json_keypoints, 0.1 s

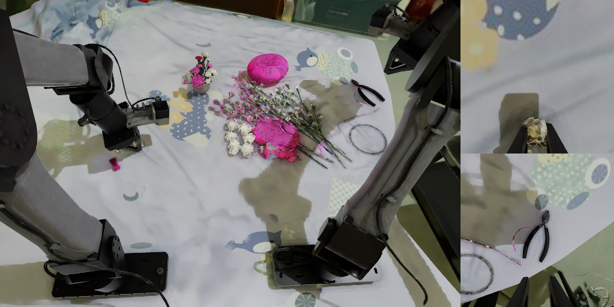R 427 -431 119, 26 10 -96, 73 -68 12, 23. L 286 195 20, 7 -19 -98, -95 -32 0, 19. Camera -80 -2 562, 52 -4 -85, -5 -100 2
{"right": {"points": [395.9, -443.8, 234.7, 411.3, -416.9, 116.9, 442.2, -445.7, 122.0]}, "left": {"points": [277.5, 217.9, 137.0, 267.1, 188.6, 19.5, 304.2, 200.9, 19.6]}}

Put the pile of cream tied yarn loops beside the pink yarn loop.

{"right": {"points": [396.0, -443.8, 235.0, 411.3, -416.9, 117.1, 442.1, -445.5, 122.2]}, "left": {"points": [277.6, 217.9, 137.0, 259.9, 186.2, 19.5, 311.3, 203.3, 19.6]}}
